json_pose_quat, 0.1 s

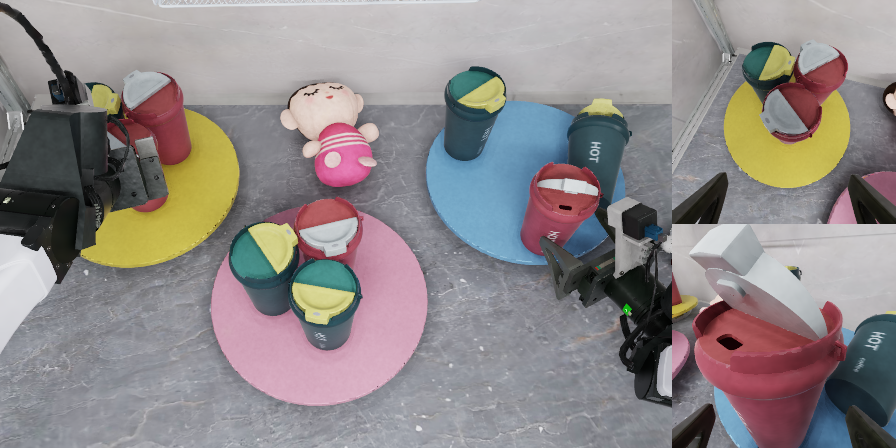R 432 -299 112, 86 48 -14, 48 -87 -4, 93. L 445 289 236, 72 19 -67, 27 -96 1, 93. Camera -4 -6 866, 51 3 -86, 1 -100 -2
{"right": {"position": [0.432, -0.299, 0.112], "rotation": [0.178, -0.733, -0.175, -0.632], "gripper": 0.093}, "left": {"position": [0.445, 0.289, 0.236], "rotation": [0.051, -0.905, -0.125, -0.404], "gripper": 0.093}}

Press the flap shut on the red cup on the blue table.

{"right": {"position": [0.406, -0.305, 0.116], "rotation": [0.164, -0.777, -0.171, -0.583]}, "left": {"position": [0.444, 0.289, 0.236]}}
